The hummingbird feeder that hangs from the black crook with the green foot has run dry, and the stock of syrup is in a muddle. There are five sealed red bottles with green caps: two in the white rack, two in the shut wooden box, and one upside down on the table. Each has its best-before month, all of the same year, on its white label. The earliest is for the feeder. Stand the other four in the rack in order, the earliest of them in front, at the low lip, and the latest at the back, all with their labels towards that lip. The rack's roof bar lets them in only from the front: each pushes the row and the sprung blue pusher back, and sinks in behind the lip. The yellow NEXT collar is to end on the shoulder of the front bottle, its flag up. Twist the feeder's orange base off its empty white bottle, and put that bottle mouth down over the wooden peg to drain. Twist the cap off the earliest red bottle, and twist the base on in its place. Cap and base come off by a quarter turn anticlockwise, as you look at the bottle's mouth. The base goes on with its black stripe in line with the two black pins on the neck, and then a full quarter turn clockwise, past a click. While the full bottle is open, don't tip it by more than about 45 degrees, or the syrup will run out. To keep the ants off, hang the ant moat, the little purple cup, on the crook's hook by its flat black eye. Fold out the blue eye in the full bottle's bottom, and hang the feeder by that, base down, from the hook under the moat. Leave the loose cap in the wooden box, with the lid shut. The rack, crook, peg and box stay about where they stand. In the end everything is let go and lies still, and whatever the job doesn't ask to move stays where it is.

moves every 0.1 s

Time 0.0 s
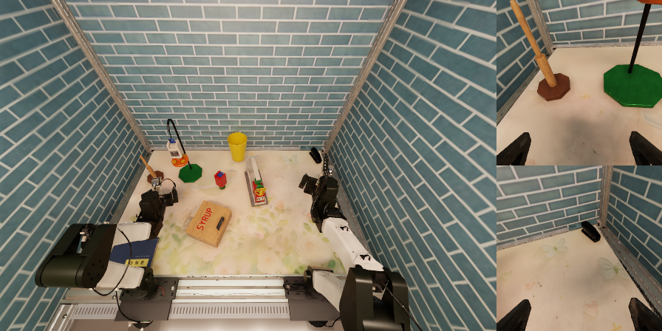C551 R575653361525535590595509470096 L395677359474534590596515522096

L510481505502502498472
L520462510504503497472
L527443516508505496486
L528432518511504495500
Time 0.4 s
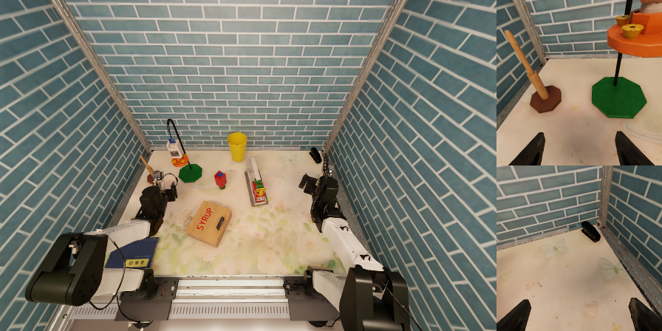C551 R575653361525535590595509470096 L401666363480530593598511517068

L525438514509503495500
L524446512506503495500
L524446511506503495500
L524443511507503495500
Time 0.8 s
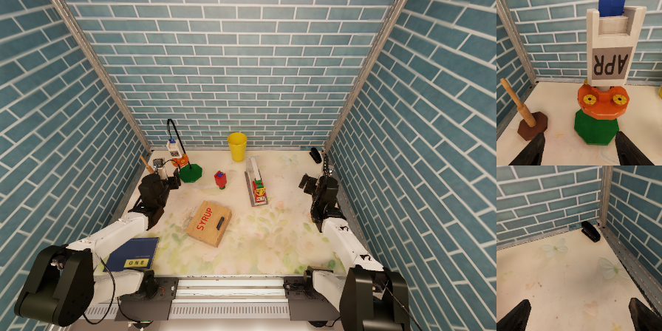C551 R575653361525535590595509470096 L410648368487522597599506512068

L524443512508504495500
L523445512508504496500
L514462507505502497500
L507479503503501498500
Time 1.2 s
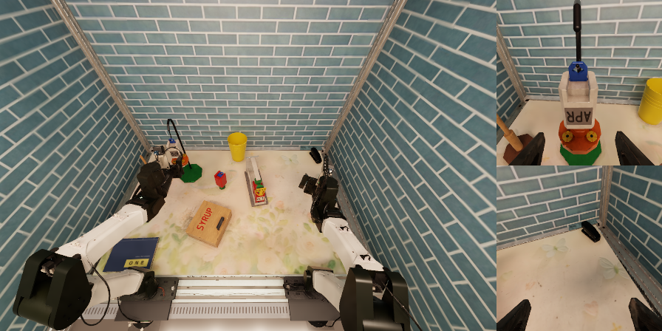C551 R575653361525535590595509470096 L417633372492515599600502508068

L502493500
L501496499
L501494500
L501494500
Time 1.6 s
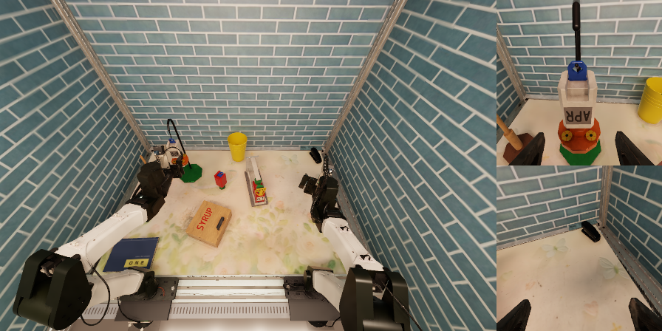C551 R575653361525535590595509470096 L417634372492516598600502508068

L501493500
L500493500
L499493500
L499494500
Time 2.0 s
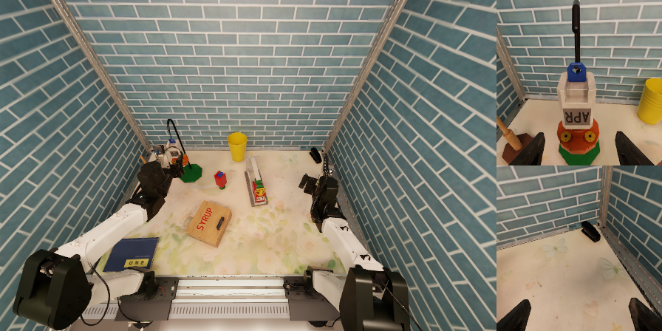C551 R575653361525535590595509470096 L418633372492516598600501508068

L500496500
L500497500
L500497499
L500498500
L500498500
L500498500
L500498500
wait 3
L497502511
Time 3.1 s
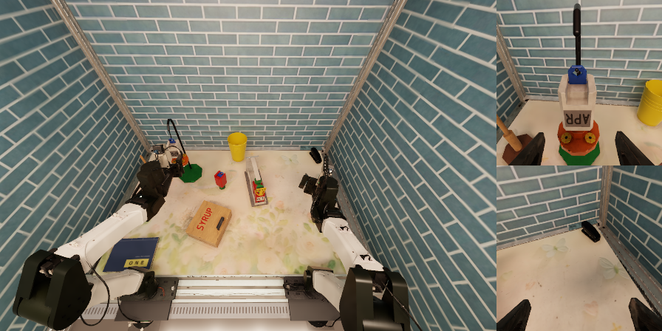C551 R575653361525535590595509470096 L417632372492515599600501508068

L494506522
L494507522
L494514525
L495515523499501500500
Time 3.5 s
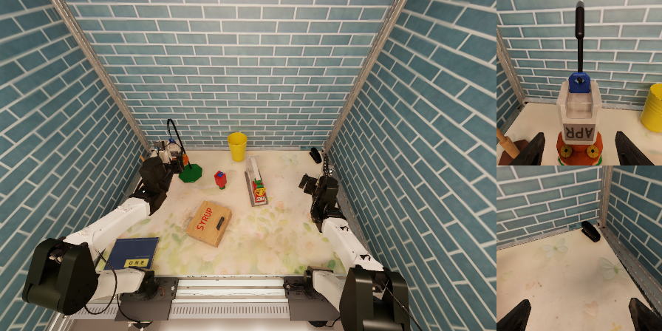C551 R575653361525535590595509470096 L416633378491514599600500509068

L496511525
L497510518
L497509515
L497508514
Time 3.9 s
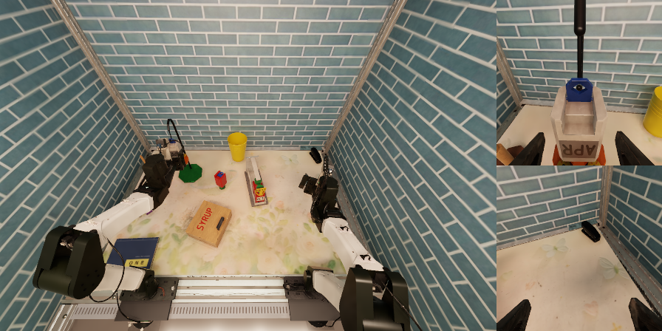C551 R575653361525535590595509470096 L416634383491514599600500509068

L497509515500501500500
L496511515
L497512514
L496511514
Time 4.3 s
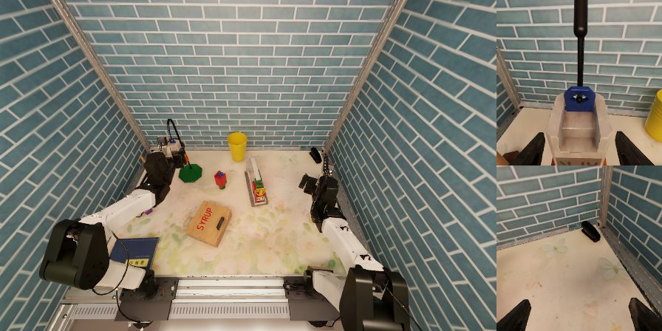C551 R575653361525535590595509470096 L416635386491513599600499509068

L496511513500501500500
L496511511
L497511508
L498510506
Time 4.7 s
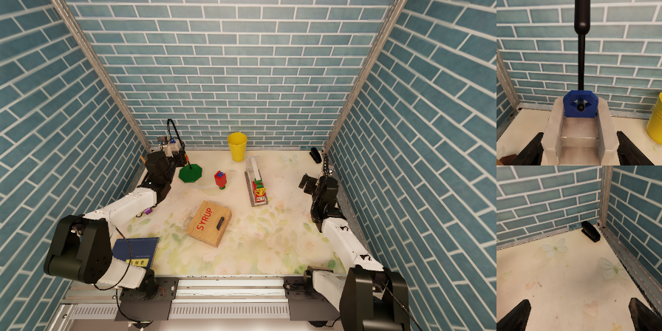C551 R575653361525535590595509470096 L415635388491512599600499509068

L498508505
L498509505
L498510505
L498509504
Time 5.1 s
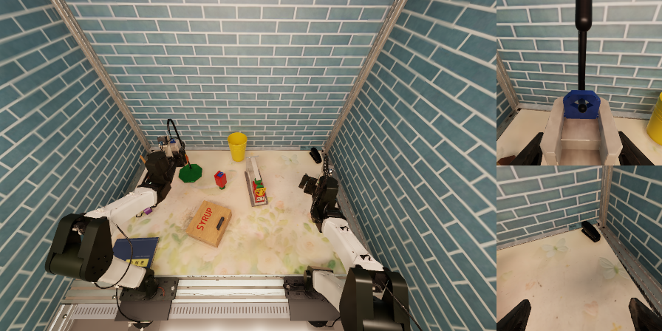C551 R575653361525535590595509470096 L415636389491513599600499509068

L498506502
L499503501
hold
hold
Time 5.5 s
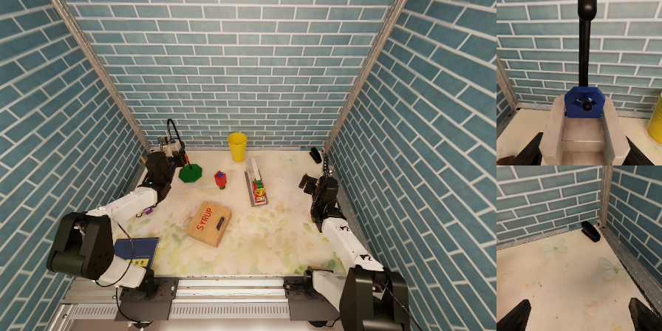C551 R575653361525535590595509470096 L415637389492513599600499508068

L500502500499500500468
L500502500499500500468
L500502500499500500484
L499502500499500500491
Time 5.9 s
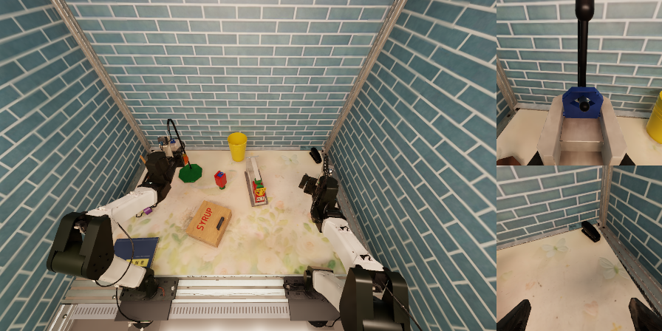C551 R575653361525535590595509470096 L415637389493513599600499508046

L499502500499499500491
L499502500499499500491
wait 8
R486497496500495504500 L502496499500500500490
R471494491500490508500 L503490498501501500490
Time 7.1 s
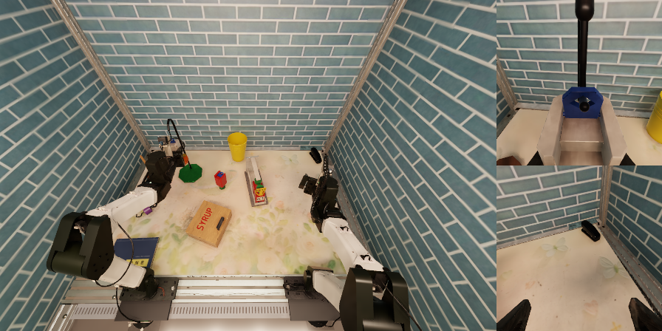C551 R575654361525535590595509470096 L415637389493513599600499508046

R465492489501488509500 L504487498
R457489487501485512500 L504490495501501500490
R455492485500484513500 L505494491500501500490
R458496486498485513500 L504495489
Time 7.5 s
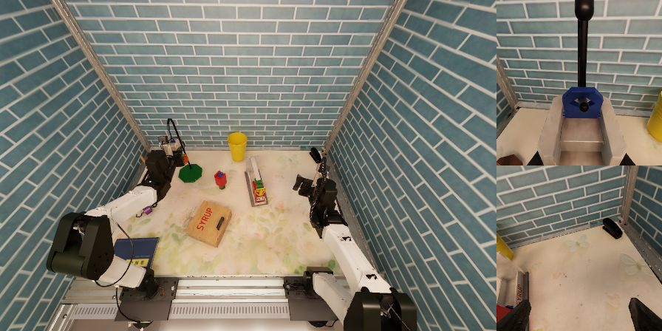C551 R562649357508535593597519485096 L415637389492515599600499508046

R457492486499485513500 L502495487
R457490486500485514500 L502496485500500500490
R459487487501485513500 L503496485
R459483487502485513500 L502494484
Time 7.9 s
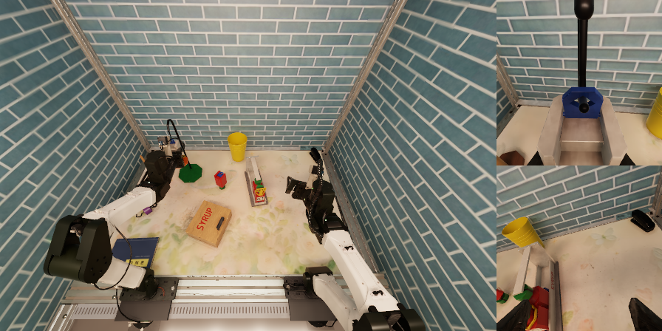C551 R551647353490535593595531499096 L415637388492516598600500508046

R457481486502485513500 L503493483
R461482488502486512500 L503492484
R460478488503486513500 L503491480
R460474488504485514500 L503490476
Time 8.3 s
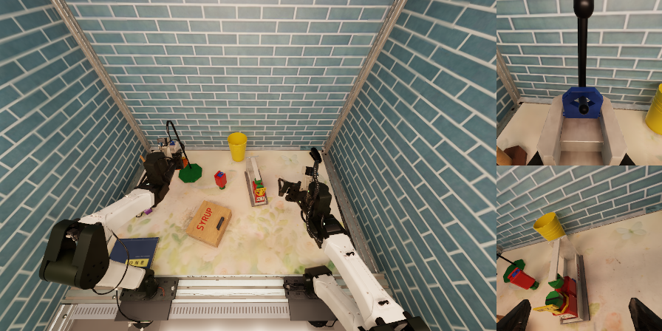C551 R541644349476533591591539510096 L415637386492518598600500508046

R462474489505486513500 L503490476503500499490
R460472487505485513500 L503489474503500499490
R458471486506485514500 L504489473504500499490
R462472488506486513500 L504491474503500499490
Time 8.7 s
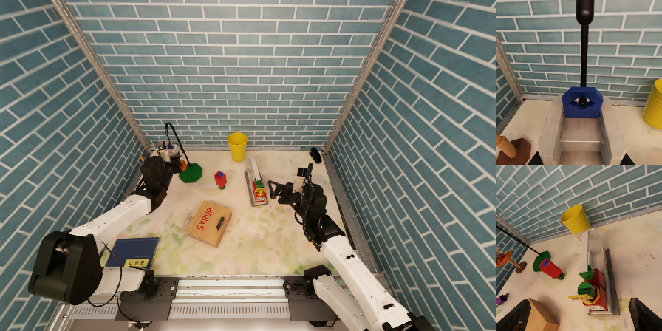C551 R529641345459529587584549523096 L415637380492518598600500508046

R461474489505486514500 L508493471501501495490
R459478489504485514500 L512495468499503491490
R462482490503487512500 L512497470498504490490
R461482489503486513500 L514493470497505486490
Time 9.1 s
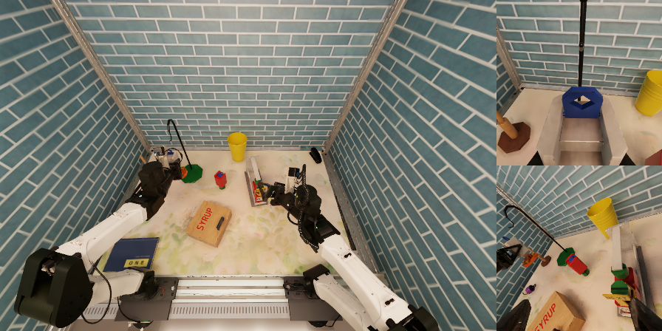C551 R516637341443522579573558536096 L417639371494525597600496508046

R460480487503486514500 L516484472499505481490
R464481487504487513500 L517479475501505481490
R463480486504486513500 L520473476503506479490
R462478486504486514500 L521470479503506478490
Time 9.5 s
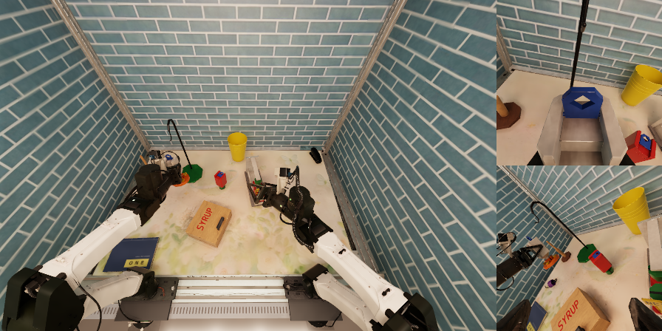C551 R505634338432515571561565545096 L420640364500533594598481507046

R465478487504487513500 L521468482504505480490
R462478486504486513500 L524465481503506477490
R460477485504486513500 L526464480503506475490
R469480488504489511500 L520466484504505479490
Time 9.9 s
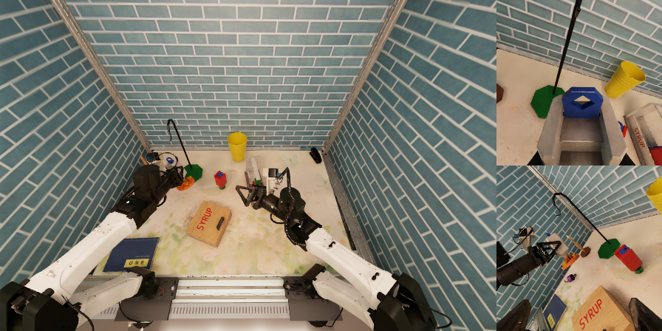C551 R493633334421508561548571552096 L425639359509538592593464506046

R482481493504493508500 L522468484503505478490
R494479497505497507500 L524469484502506476490
R497481497504498505500 L529468483501506472490
R497485498503498504500 L532466482501507470490
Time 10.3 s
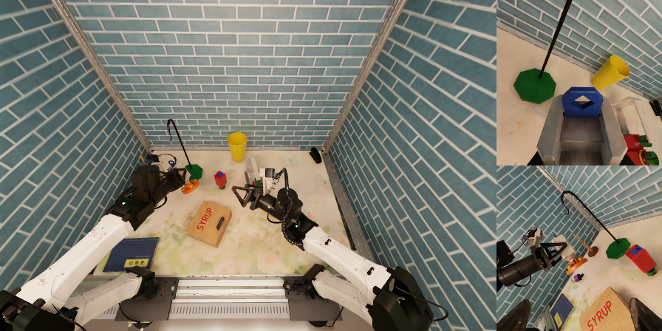C551 R491631333420505559544572554096 L431639355518543588585448508046

R497486498503498503500 L533466485500507469490
R497487498503498503500 L534467487500507469490
R498489499503499502500 L535469490499507469490
R499491499 L537470492498508469490
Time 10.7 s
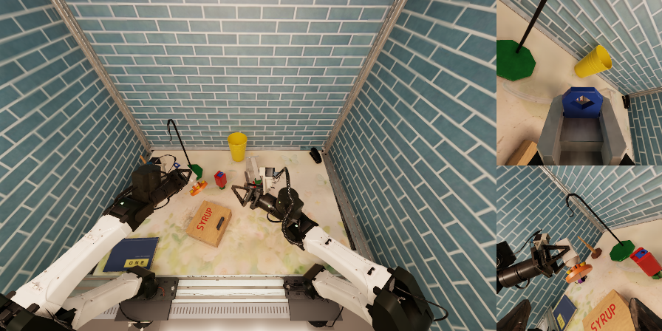C551 R490628333419502558542572556096 L439638351532545584569429512046

R499495499 L537468495499508469490
L538467498500508469490
L539467499500508468490
L541463501501508468490
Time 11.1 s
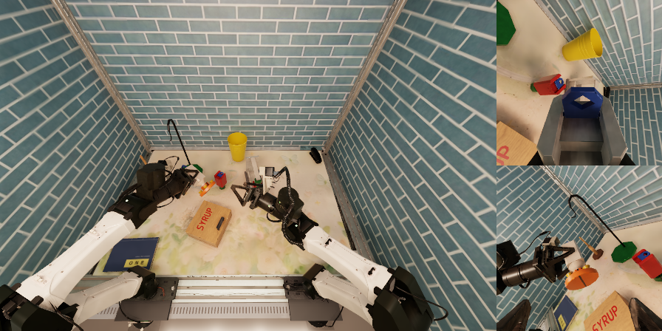C551 R490628332418501558541571557096 L448639350545545577551416519046

L539460503502508468490
L537458504504508471490
L533457504505507473490
L525457503508506480490
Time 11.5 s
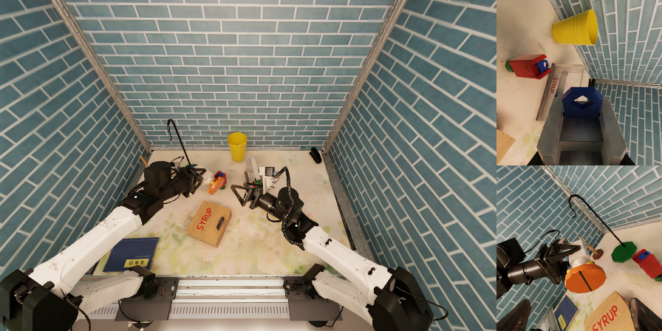C551 R490628332418501558541571557096 L456639352555541573533409526046

L521459503509505483490
L519462504509505485490
L518465504509505486490
L518467504508505487490
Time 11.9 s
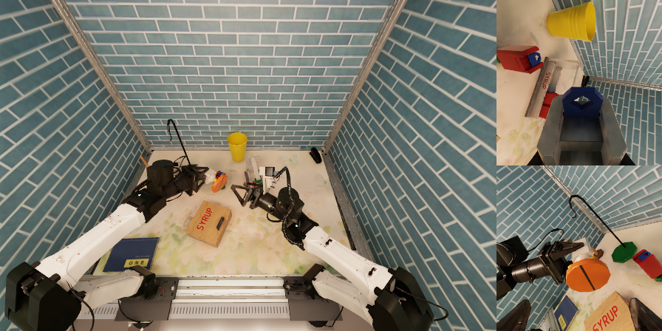C551 R490627332418500558541571557096 L458638353559539571525408529046

L518467504509504487490
L518466504509504487490
L517465503510504488490
L514465501510504490490
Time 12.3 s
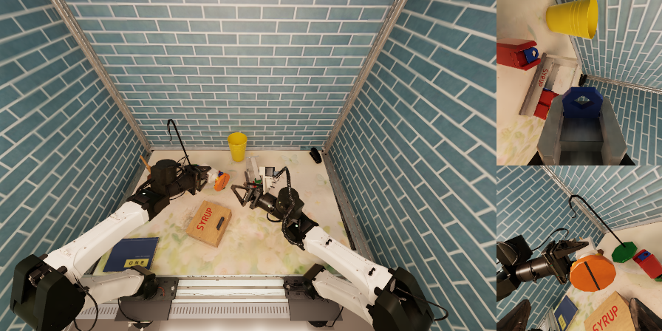C551 R490627332418501558541571557096 L461639355560538570520407532046

L512464500511504491490
L511464499511505492490
L511464499512505493490
L511464499512504493490
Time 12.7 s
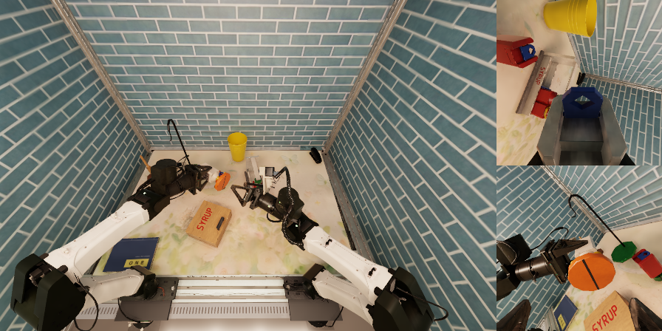C551 R490628332418501558541571557096 L462638355562536570519407531046

L509467499511503494490
L506473499509503495490
L502479500507501496490
L500485499505500497490
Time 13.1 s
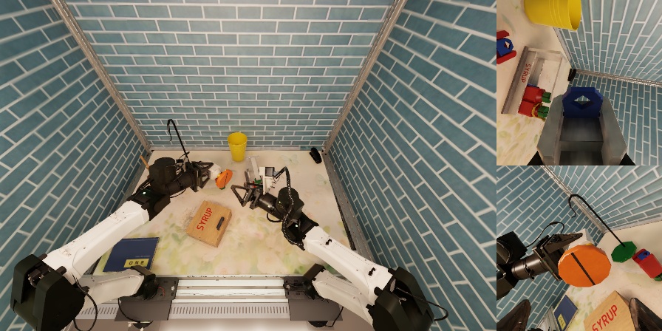C551 R490628332418501558541571557096 L464632355565528570515404524046

L498490499503500499490
L498496500
hold
L499504501
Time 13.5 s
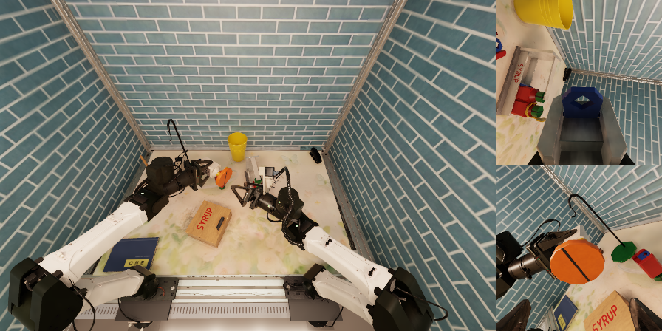C551 R490628332418501558541571557096 L464629354566525571514403521046

L499505500
L499504500
L499504501
L500504500
L500504500
L500504500
L499504501
L500503500
L500503500
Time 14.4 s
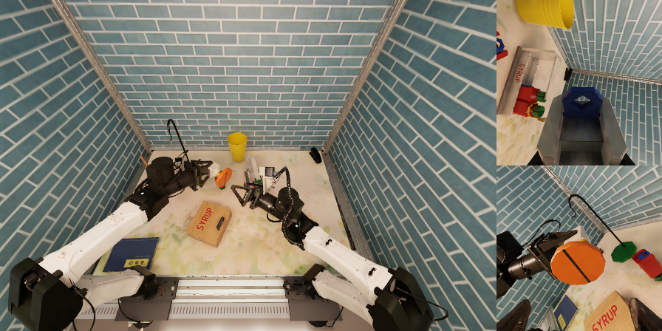C551 R490628332418501558541571557096 L464630354566526570515404522046

L500502501
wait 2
R492500505500501501500
R484501510
R477501515501502501500
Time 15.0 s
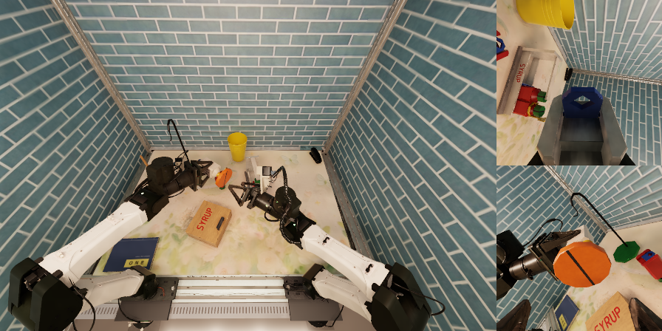C551 R487627333418501557540571557096 L464630354566526570515404522046

R476502519502504502500
R486500515502504502500
R488497514503504503500
R490494514504504503500
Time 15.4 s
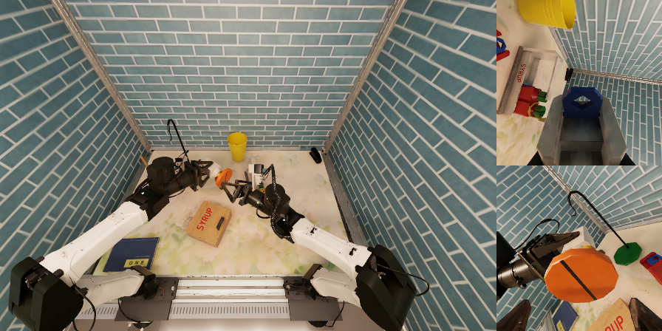C551 R481628336418501558541571557096 L464631354566527570515404522046

R486495514503504503500
R491499511502503502500
R493500509502503501500
R494500509502503501500
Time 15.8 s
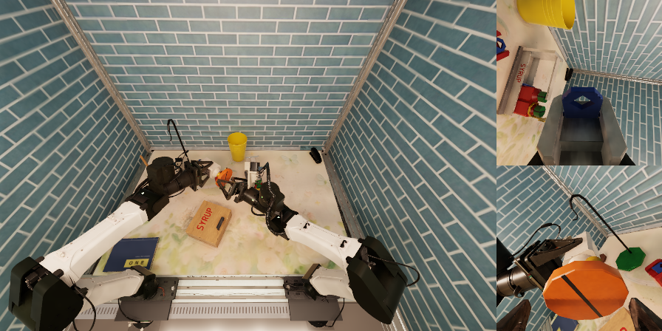C551 R478628338419499559541571558096 L464630354566527570515404522046

R492500509502503501500
R492502509501503501500
R493503509501503501500
R493502510
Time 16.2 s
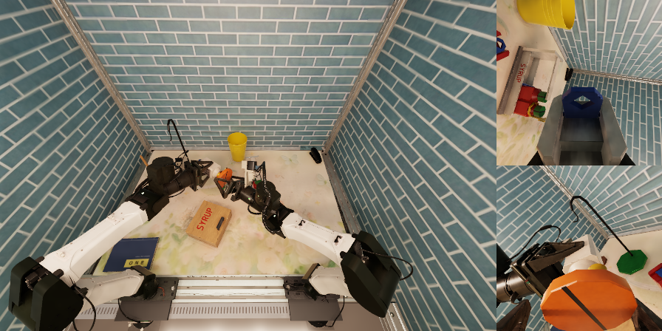C551 R475627340420498560541570558096 L464630354566527570515404522046

R495502508
R497502506
R499503505
R499503504
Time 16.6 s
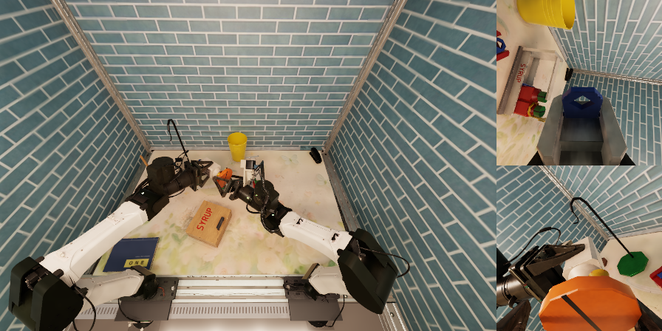C551 R474627341420497560541570558096 L464630354566527570515404522046

R499503504
R499503504
R500502502
hold
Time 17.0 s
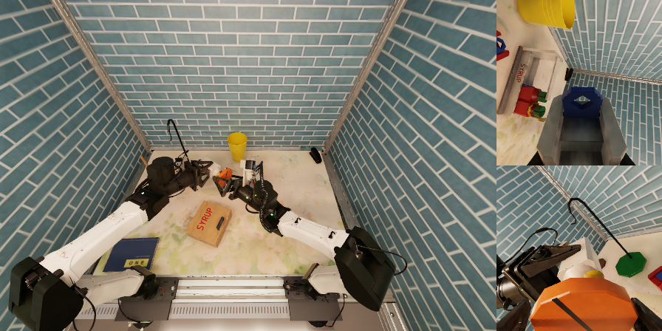C551 R474628342421497561542570558096 L464630354566527570515404522046

hold
R500500500500500500472
R500501500500500500472
R500501500500500500486
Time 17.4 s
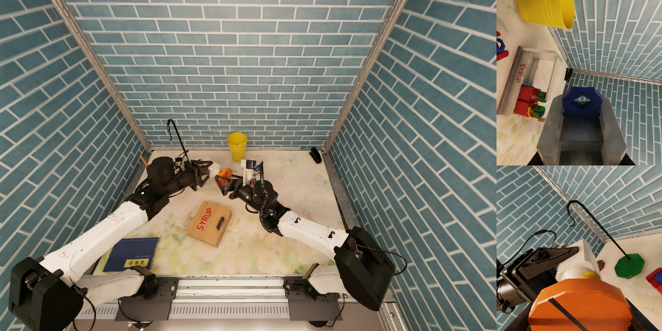C551 R474628343422497562543570557077 L464630354566526570515404522046

R499500498500499500491
R499500498500499500491
R499501498500499500491
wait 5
R499500499512500491490
R499501499524500481490
R499501499534501474490
